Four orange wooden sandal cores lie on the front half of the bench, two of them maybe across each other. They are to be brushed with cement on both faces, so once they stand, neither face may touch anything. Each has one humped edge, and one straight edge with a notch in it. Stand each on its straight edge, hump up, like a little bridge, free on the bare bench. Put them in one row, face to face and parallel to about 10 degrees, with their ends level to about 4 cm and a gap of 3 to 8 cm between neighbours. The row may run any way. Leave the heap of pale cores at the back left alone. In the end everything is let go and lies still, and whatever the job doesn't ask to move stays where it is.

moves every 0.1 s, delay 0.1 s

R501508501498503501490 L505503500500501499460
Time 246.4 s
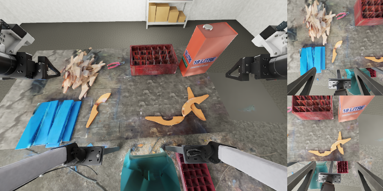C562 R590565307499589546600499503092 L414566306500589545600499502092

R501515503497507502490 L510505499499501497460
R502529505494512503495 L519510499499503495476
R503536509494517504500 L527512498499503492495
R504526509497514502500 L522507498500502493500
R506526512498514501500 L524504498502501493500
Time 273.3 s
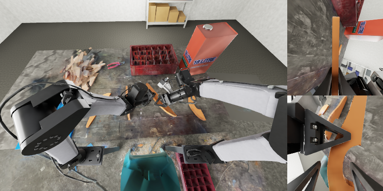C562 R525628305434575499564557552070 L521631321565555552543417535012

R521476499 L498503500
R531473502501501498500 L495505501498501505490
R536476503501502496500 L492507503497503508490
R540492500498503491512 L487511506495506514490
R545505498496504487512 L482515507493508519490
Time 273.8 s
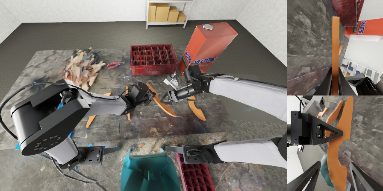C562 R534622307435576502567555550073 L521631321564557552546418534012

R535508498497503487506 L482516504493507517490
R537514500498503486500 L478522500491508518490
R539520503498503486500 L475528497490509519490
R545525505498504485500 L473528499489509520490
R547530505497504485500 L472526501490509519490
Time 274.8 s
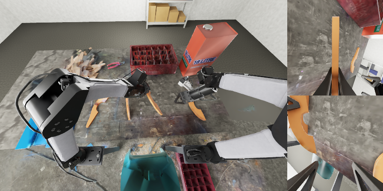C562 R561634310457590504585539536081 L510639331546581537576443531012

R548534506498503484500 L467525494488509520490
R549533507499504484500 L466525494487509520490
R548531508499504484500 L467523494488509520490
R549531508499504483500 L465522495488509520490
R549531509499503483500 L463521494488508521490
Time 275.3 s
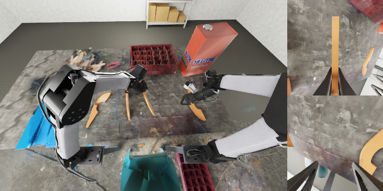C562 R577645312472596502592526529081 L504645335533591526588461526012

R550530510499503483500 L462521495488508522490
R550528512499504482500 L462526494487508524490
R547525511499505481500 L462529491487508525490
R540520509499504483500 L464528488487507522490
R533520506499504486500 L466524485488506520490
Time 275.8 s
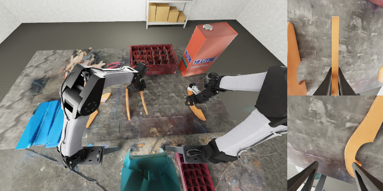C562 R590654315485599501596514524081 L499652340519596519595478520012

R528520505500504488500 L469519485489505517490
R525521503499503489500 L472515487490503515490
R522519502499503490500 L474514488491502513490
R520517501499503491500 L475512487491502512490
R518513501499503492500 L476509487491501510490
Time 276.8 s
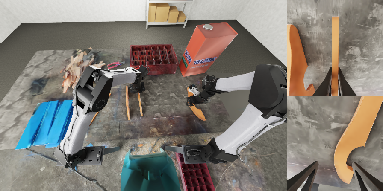C562 R596662317496600502597504522081 L494659340506599514599492514011

R512511496498503495500 L481510487493500507490
R512509495498503495500 L481509487493500507490
R512508496498503495500 L481507487493499507490
R511508495498503495500 L482507487493499507490
R511508495498503495500 L482507488493499507490
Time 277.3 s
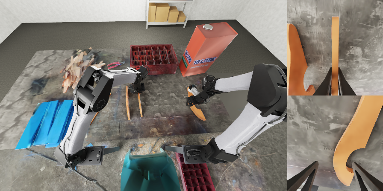C562 R596663317496600502598503522081 L494660340506599513599492514011

R510506495498503496500 L483506488494499506490
R507504496499502498500 L486503489495500505490
R503503497 L491500492496500503490
R500502497 L495500493497500502490
R499502497 L497500495
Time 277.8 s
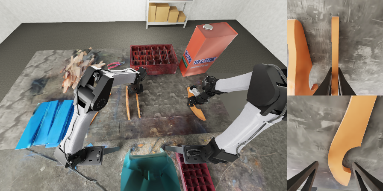C562 R599665317500600502598500519081 L490662337501600508599498515011

R498501496 L499500497
R498501497
R499500498
hold
hold
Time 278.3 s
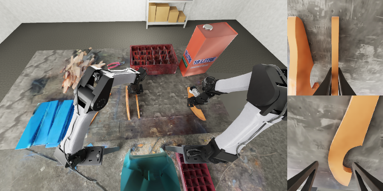C562 R599665316500600501598500519081 L490662337500600508599499515011

hold
R499505499500501500500
R500511499500502500500 L502498501
R500513499500502500492 L502503502
R500513500500502500492 L502508502
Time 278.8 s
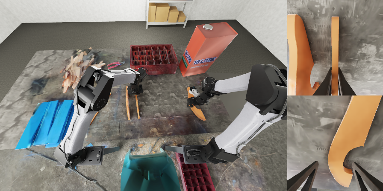C562 R599667316500600500598500519080 L489663336500600507599499515011

R501508502501501500482 L502511502
R501506503501501500486 L502513502
R501503503501501500460 L502513502501500500537
R501502502501501500460 L501512501500500500537
R500502501500501500460 L501511501500500500526
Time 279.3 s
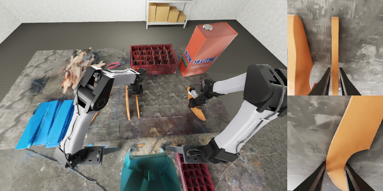C562 R600670316501600500598499518040 L489663337500600508599499515034

R499502501500500500465 L501511501
R499502501500500501465 L501511501
R499502501500500501465 L501511501
R499488501 L501495500
R499474500 L501476501
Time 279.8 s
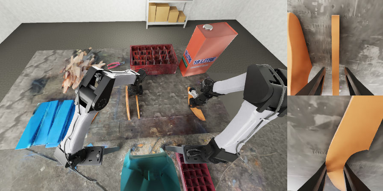C562 R600670316501600500598499518036 L489665336500600507599499515047

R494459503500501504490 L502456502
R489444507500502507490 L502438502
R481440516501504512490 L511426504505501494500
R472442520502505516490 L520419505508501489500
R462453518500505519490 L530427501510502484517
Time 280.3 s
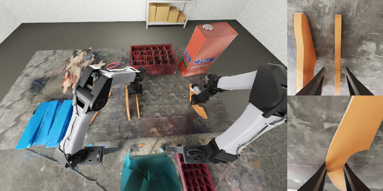C562 R598657320495600502599505514036 L489654337500600508599499515047

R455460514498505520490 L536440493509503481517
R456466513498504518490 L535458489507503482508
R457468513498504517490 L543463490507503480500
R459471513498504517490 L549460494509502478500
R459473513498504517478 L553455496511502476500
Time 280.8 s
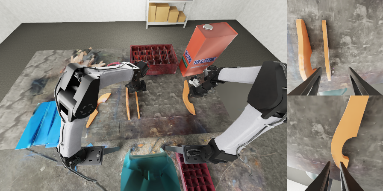C562 R587649327479598503598520509011 L497644333513598513598485511063

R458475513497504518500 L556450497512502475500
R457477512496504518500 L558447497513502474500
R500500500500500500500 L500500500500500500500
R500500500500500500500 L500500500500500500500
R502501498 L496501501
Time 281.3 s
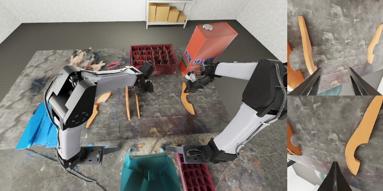C562 R578645332468595504595532505000 L509640329528594519595471507063

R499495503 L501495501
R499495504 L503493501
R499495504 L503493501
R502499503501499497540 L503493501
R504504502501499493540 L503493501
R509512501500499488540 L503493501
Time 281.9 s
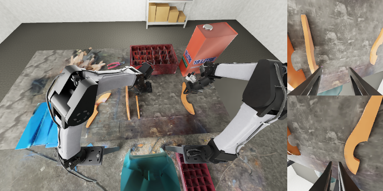C562 R579646331470595503595530505027 L508641329526595518596472508063

R513520499500499483540 L503494501
R513527496499499481534 L502494502
R514528495498499480514 L502494502
R512519499499500484500 L502494502
R511516502501500487500 L502494501
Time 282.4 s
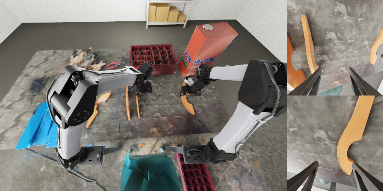C562 R583655330488599501599512505081 L508641329526595518596472508063

R508514502501500490500 L502494502
R506515500501500492500 L502494502
R504515499500500493500 L502494501
R503511499501500494500 L502495501
R501509501501500495500 L501496500
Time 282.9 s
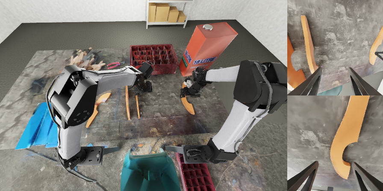C562 R586660330496600501600504504081 L508640330527595518596472508063

R500508501501499496500 L501496500
R500509501501499497500 L501497501
R500510500 L500497501
R499507499 L501497501
R499504499 L501497500
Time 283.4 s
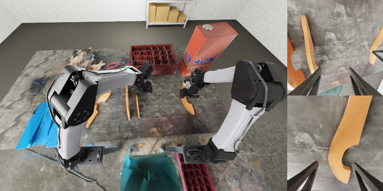C562 R586663330498600502600502504081 L508640330527595518596472508063

L501497500
L500498500
hold
hold
hold
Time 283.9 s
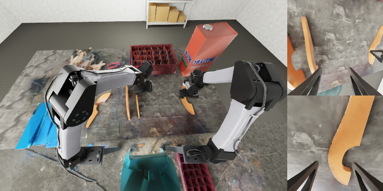C562 R586664330499600502600501505081 L508639330527594519595471508063

hold
hold
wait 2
R500506500499501500500
R500514499
R500516499499502500493
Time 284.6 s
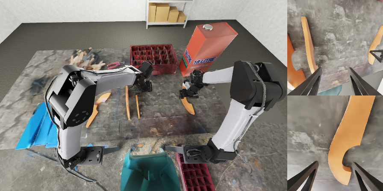C562 R586665330500600502600500505081 L508639330527594519595471508063

R500516500499501500493
R500511500499501500482
R500508501500500500485
R500505501500500500460
R500504501500500500460
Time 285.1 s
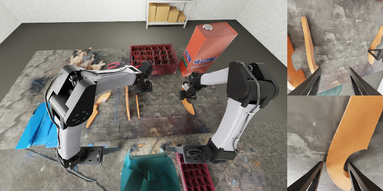C562 R586669330500600500600500503052 L508639330527594519595471508063

R500503501500500500460
R500503500499500501465
R500503500499500501465
R500503500500500500465
R499489500 L504498499501500497500
R500475500 L509494499502501495500
R495461502500500504490 L516489498504501491500
